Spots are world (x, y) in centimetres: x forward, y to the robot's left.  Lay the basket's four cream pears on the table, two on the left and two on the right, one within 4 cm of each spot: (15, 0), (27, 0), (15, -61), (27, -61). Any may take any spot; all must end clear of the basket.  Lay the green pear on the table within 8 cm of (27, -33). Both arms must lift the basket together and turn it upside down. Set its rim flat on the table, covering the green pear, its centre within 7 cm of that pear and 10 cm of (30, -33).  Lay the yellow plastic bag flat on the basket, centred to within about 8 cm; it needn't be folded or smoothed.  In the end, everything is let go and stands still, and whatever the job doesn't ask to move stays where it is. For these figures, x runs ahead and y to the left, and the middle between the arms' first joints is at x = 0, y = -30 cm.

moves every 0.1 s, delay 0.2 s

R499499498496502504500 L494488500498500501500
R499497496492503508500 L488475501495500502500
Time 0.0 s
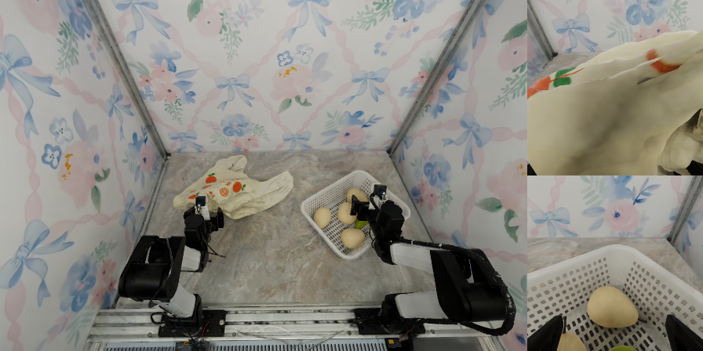C551 R594687379506528596600496495091 L441697373493530595600505506092

R498492494486507515500 L479452502492501502500
R497485494483511520500 L470438504489501503500
R496487490477515523500 L467441500482502502500
R498498484471518524500 L470454494475504501500
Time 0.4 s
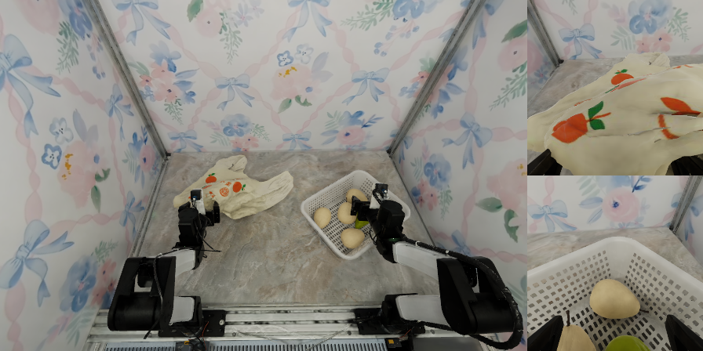C551 R594686378506536593600503493091 L436684374492529595600506507092

R499506478467521523500 L472465490472506499500
R500508473465524521500 L474465488472507497500
R500508471465527519500 L477464488475507495500
R501509470465529516500 L479464489477508493500
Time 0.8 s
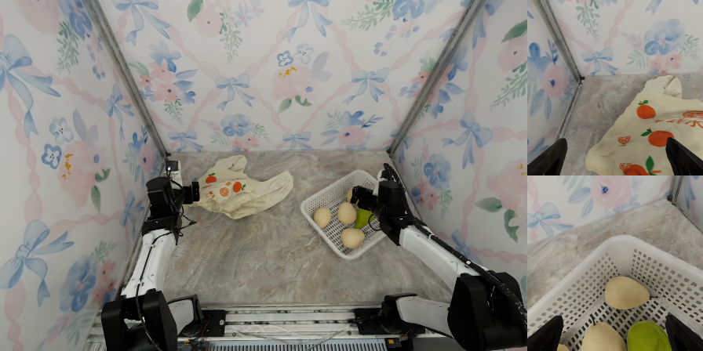C551 R591678377508559580593524473091 L422655377490540591599509507092

R502508467465531513500 L486476488480507493500
R502504466466533509500 L491484488484507493500
R503501466468534505500 L500499488488506494500
R504499465470534502500 L504506490491505495500
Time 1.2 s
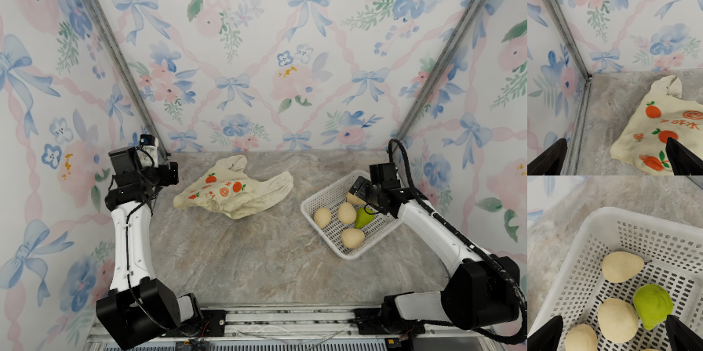C551 R589677374513580559581526447091 L414640377493551585600506504092

R508508466474530498500 L504508492494503497500
R511517469478526496500 L502503495497502499500
R514534475483519494500 L500498498
R516545485489513495500 L499496499
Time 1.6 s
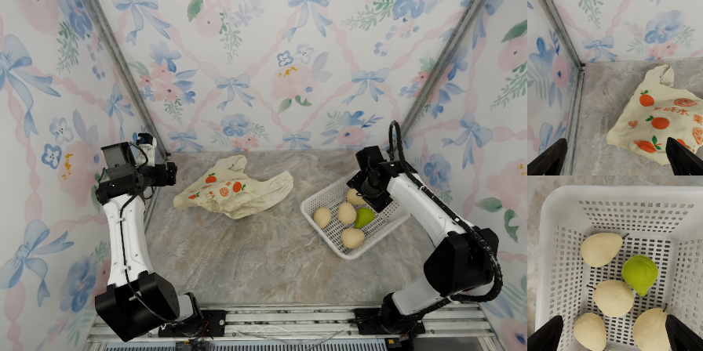C551 R588677370522592532561513422091 L414642375499559581600502500092

R515544492494508495500 L499496500
R513541498497504496500 L499496500
R511523504500503496500
R509510505502502496500
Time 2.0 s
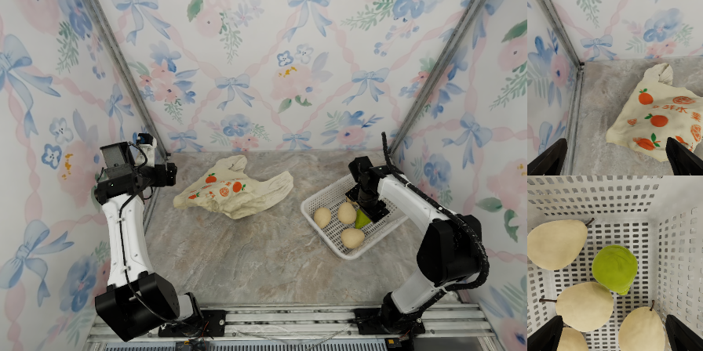C551 R590692364527595516551500414091 L414641374500559580600502499092

R508502503501502496500
R508501499500501496500
R508501496499501496500
R508501496498501496500
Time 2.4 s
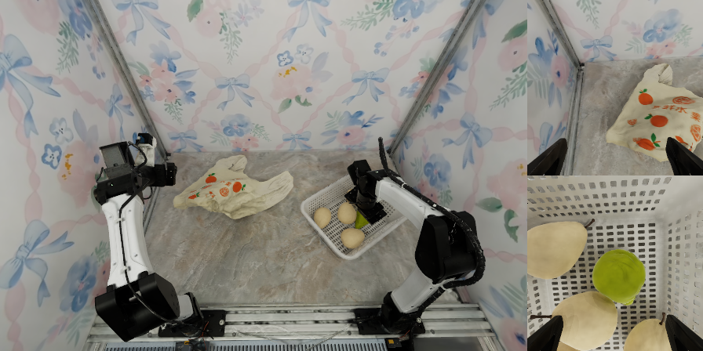C551 R590694366527595519551503414091 L414641374500559580600502499092

R507500496498501497500
R505500496
R503500496
R501501497
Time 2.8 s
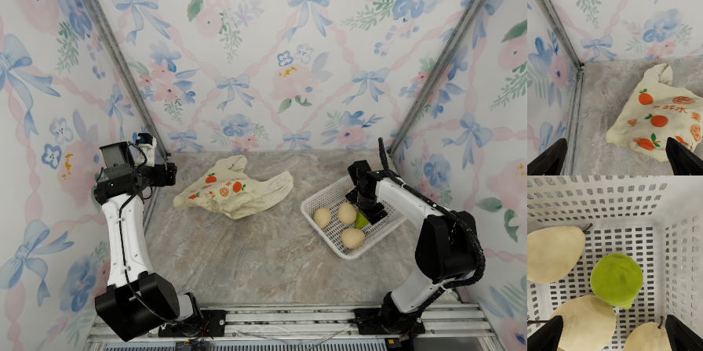C551 R592694366529594519550502413091 L414641374500559580600502499092

R500501497
hold
hold
hold
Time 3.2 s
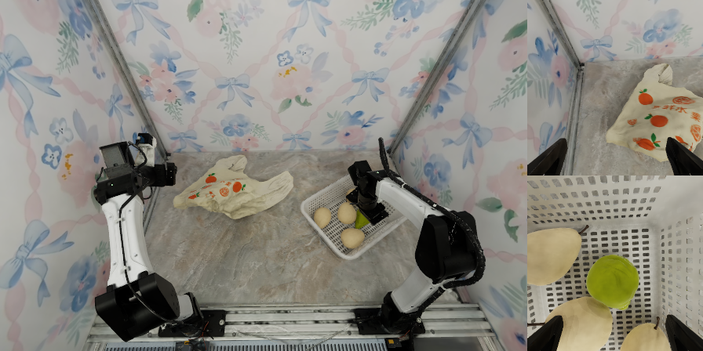C551 R592694365530594517550500413091 L414641374500559580600502499092

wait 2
R502510504
R505519508
R508529510
R508533513
R507529514503499501500
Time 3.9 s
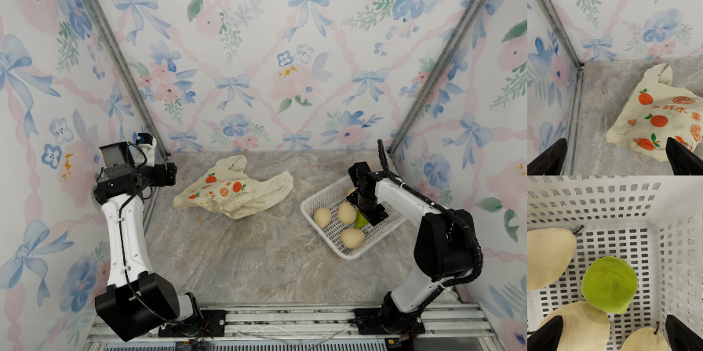C551 R594699365531594514549497413091 L414641374500559580600502499092

R505524515504498501500
R503519514504498501500
R503516512504498501500
R501511510503498501500
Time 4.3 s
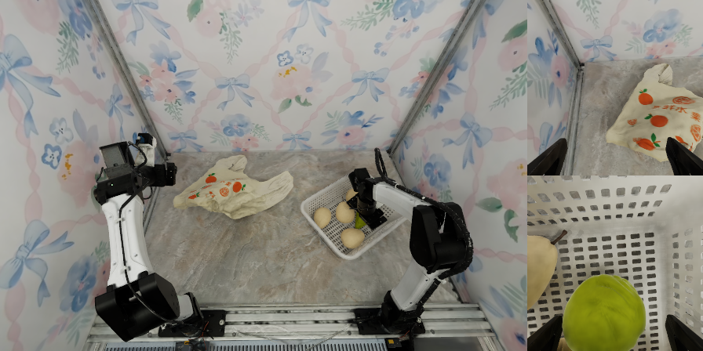C551 R597708367531594514548497412091 L414641374500559580600502499092

R500506507503498501500
R498502507502498501500
R498501505
R498501504
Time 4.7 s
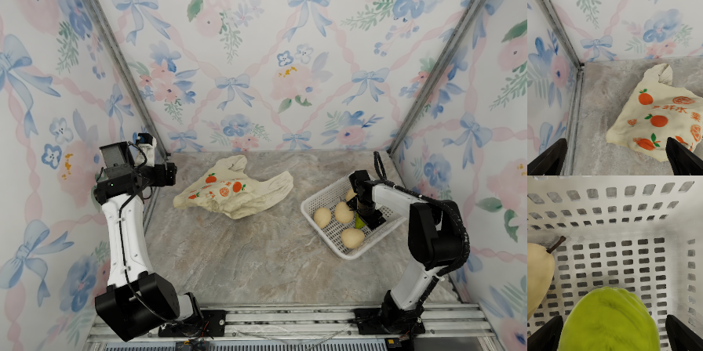C551 R598711368531594515548498412091 L414641374500559580600502499092

R498501505
R498501504
R498501503
R498500502
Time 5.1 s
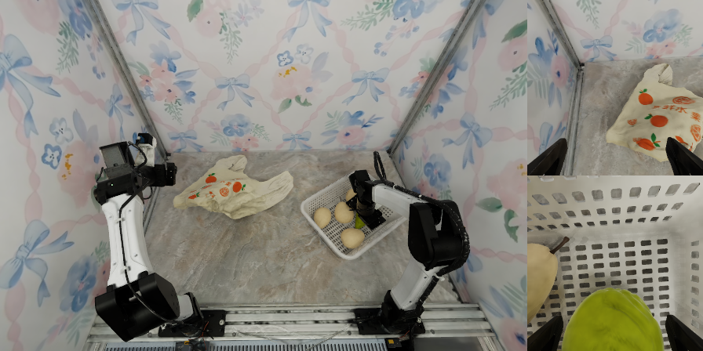C551 R598711369531594516549499413091 L414641374500559580600502499092

hold
hold
hold
R499500500500500501495
R499500500500500501495
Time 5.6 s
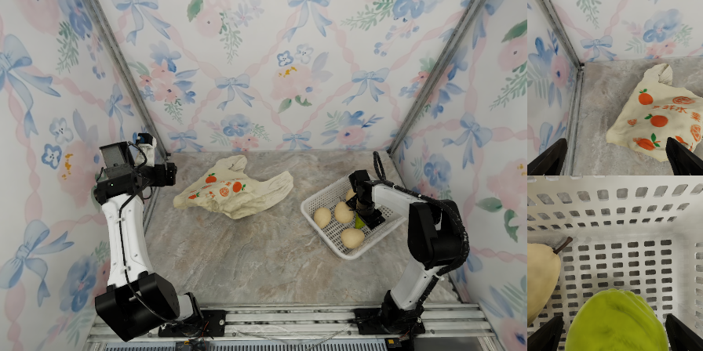C551 R597711369531594517549499413091 L414641374500559580600502499092

R500499500500500500490
R500499500500500500490
R500499500500500500490
R500499500500500500490
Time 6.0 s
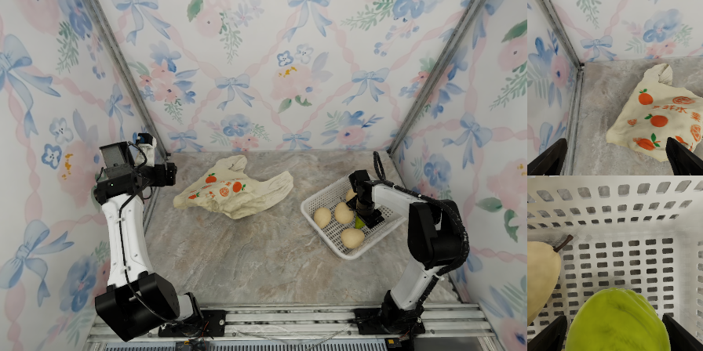C551 R597711369530594517549500413082 L414641374500559580600502499092

R500499500501500500490
R500499500500500500490
R500499500500500500490
R500499500500500500490
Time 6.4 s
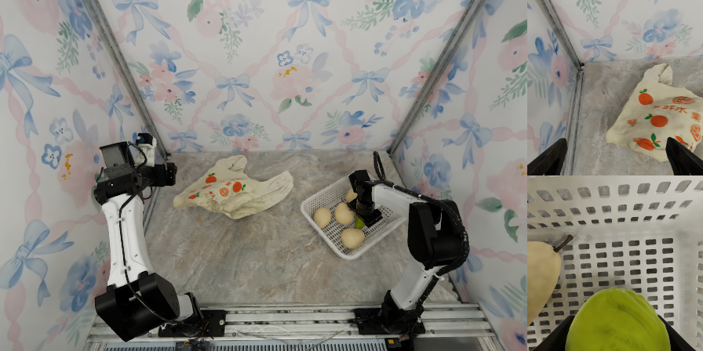C551 R597711370530594517549500413065 L414641374500559580600502499092

R500499500500500500490
R500499500500500500490
R500499500500500500490
R500499500500500500490
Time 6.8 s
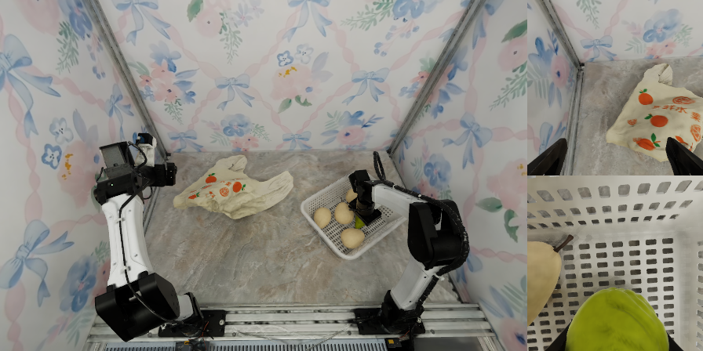C551 R597711370530594517549500413055 L414641374500559580600502499092

R500499500500500500495
R500499500500500500495
R498485499500500500495
R496472497500500500505
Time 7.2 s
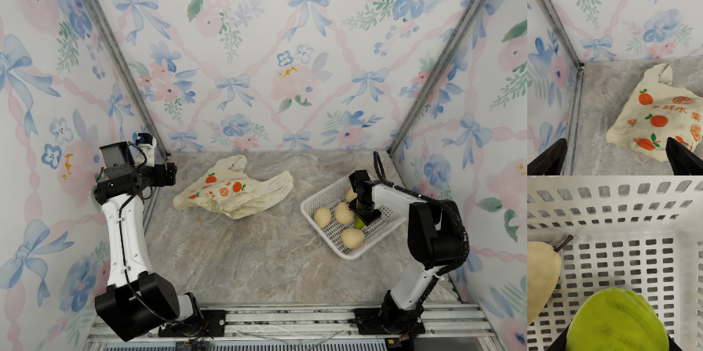C551 R597711370530594517549500413055 L414641374500559580600502499092

R492449495
R489430493
R485416489
R484413483
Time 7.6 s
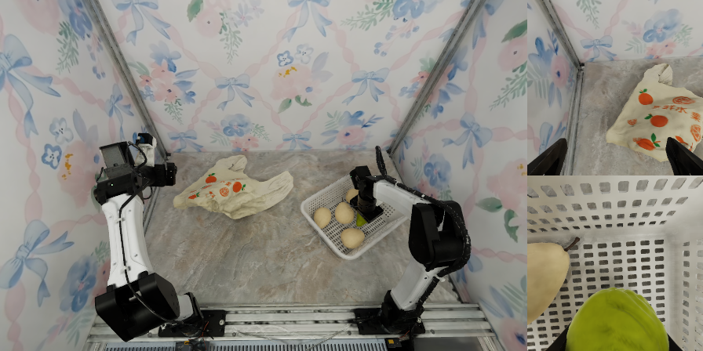C551 R596701370530594516550499413055 L414641374500559580600502499092

R473425472498494499500
R462437464495488498500
R445460458495477498500
R436475460496471498500
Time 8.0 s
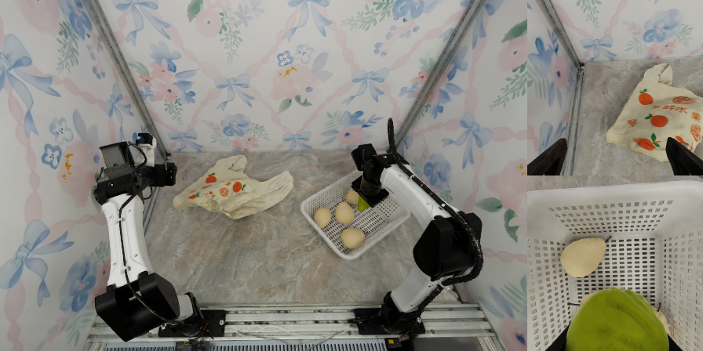C551 R589678370527594522554504416055 L414641374500559580600502499092

R432489461497467498500
R430495465498465498500
R429499467499464498500
R428500469500464499500
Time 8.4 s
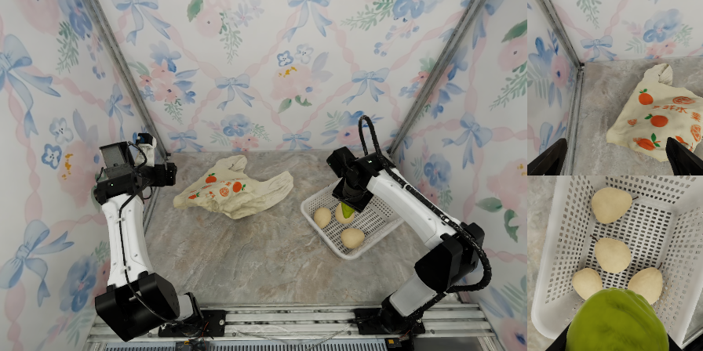C551 R566669359521594527578501437055 L414641374500559580600502499092

R428506471501465500500
R427513475501467500500
R434532482501472500500
R441550487501477500500
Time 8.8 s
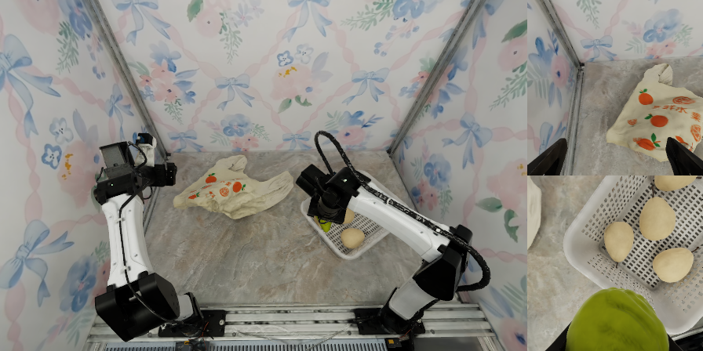C551 R540670346508594533597499477055 L414641374500559580600502499092

R457562494501485501500
R467566500502489503500
R475562506503494504500
R480557509504496505500
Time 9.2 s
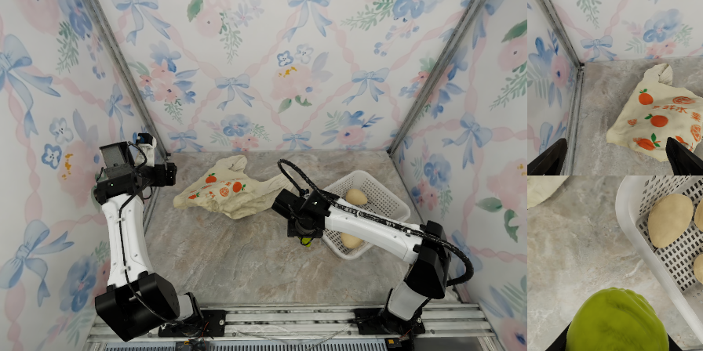C551 R529685341506595532600496496055 L414641374500559580600502499092

R482545509504498506500
R484536508504498506500
R486526507504499505500
R489522506503499504500
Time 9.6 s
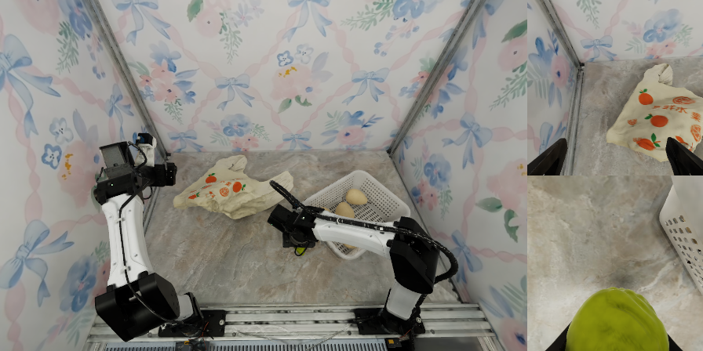C551 R526704342504595532600496499055 L414641374500559580600502499092

R492516503502499503500
R495511501
R496507500
R497505500
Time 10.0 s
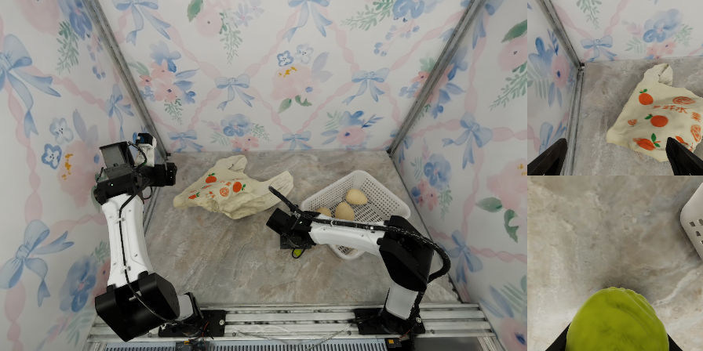C551 R524708343501594534600499500055 L414641374500559580600502499092

R498506499
R499506499
R499505499
R499504499
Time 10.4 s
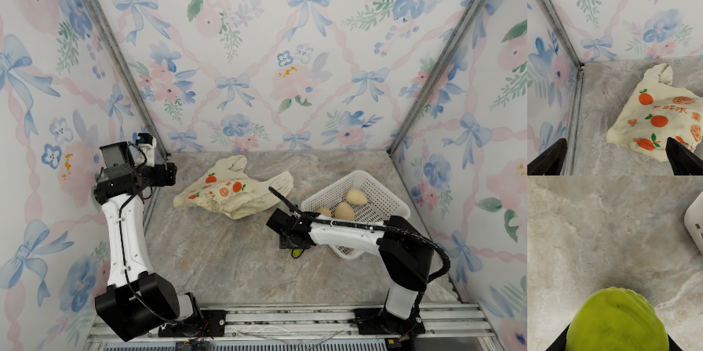C551 R523709343500594535600500500055 L414641374500559580600502499092

R499502499
hold
hold
hold
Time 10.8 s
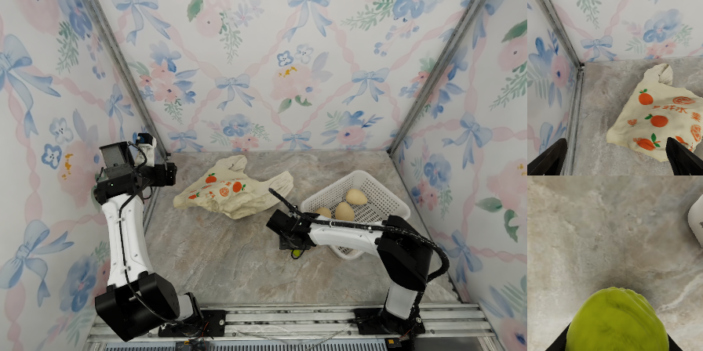C551 R523710343500594535600500500055 L414641374500559580600502499092

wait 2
R500502500
R500505500
R500507500
R500507500
R499505500500500500528
R499503501501500501528
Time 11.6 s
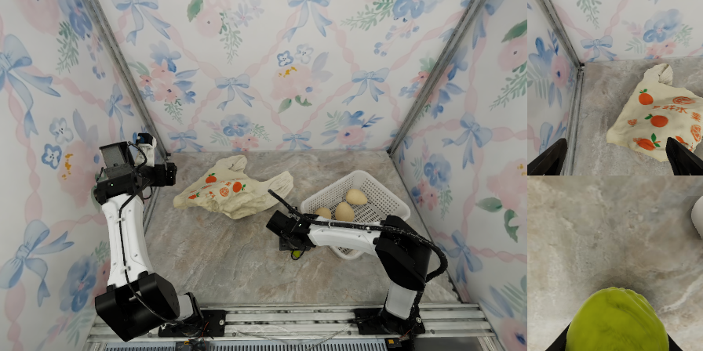C551 R523711343500594534600499500055 L414641374500559580600502499092

R499500501501500501518
R500498501
R499483499
R499469496
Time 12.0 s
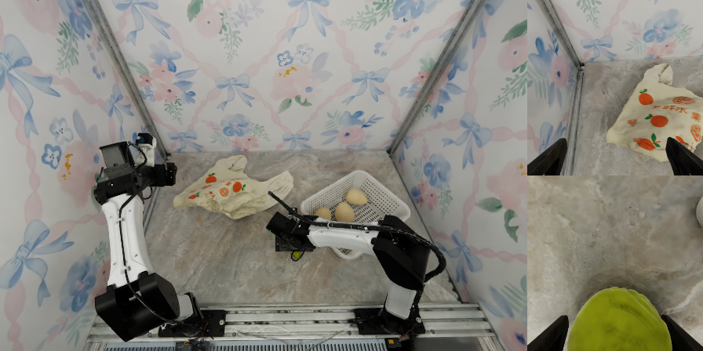C551 R523712343500594534600500500082 L414641374500559580600502499092

R500445492
R499423490
R513411494503501503500
R529413497503502503500
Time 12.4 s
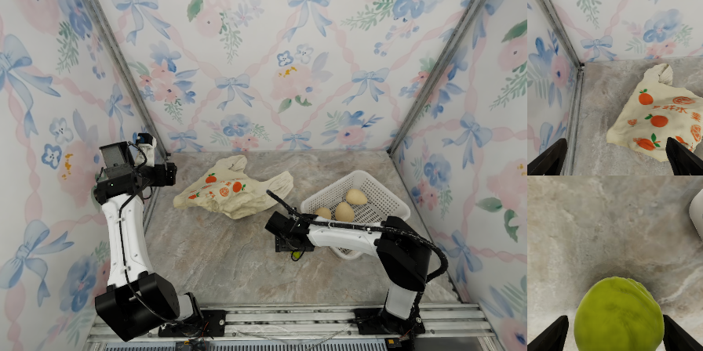C551 R523707341501594533600498502082 L414641374500559580600502499092

R555434504504502501500
R571451512506502500500
R582470518508502500505
R583482519510502499505
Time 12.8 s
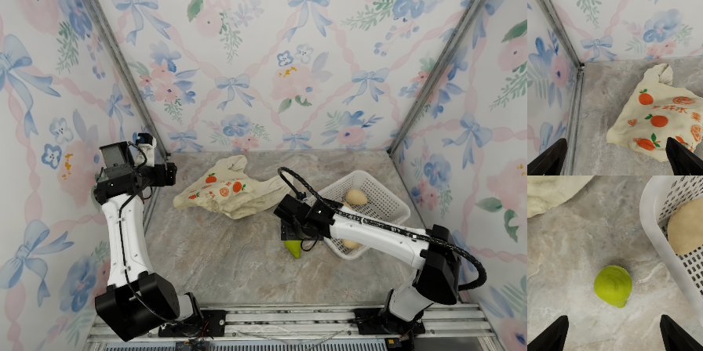C551 R532681343495592539600505500082 L414641374500559580600502499092

R579489521512502499505
R573489525515502500500
R564498530517502499500
R557506533517502498500
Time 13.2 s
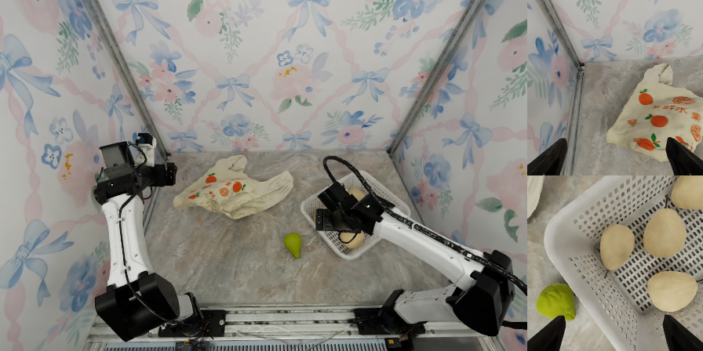C551 R561680349501589546600503493088 L414641374500559580600502499092

R535523535514500498500
R518534537512498500500
R503531534511497502500
R497525532511497503500
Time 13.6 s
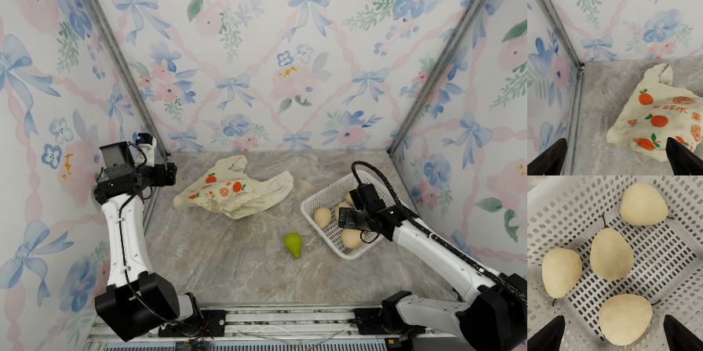C551 R578690355507585552599499488088 L414641374500559580600502499092

R496506527511498504500
R495493522511499504500
R497487517509500503500
R498489512507500502500
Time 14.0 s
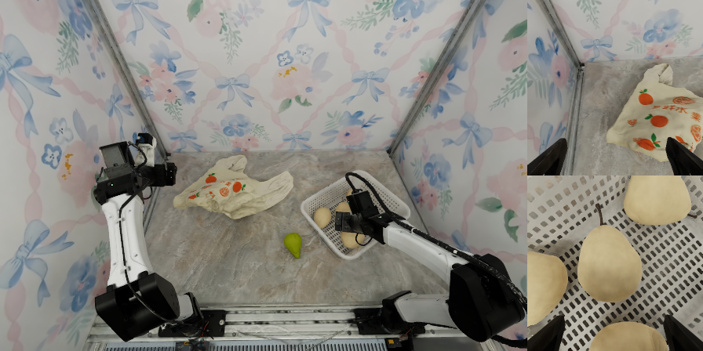C551 R577699360505584554600500491088 L414641374500559580600502499092

R500491509505501502500
R500492507504501502500
R500493506503501502500
R500494504503501501500
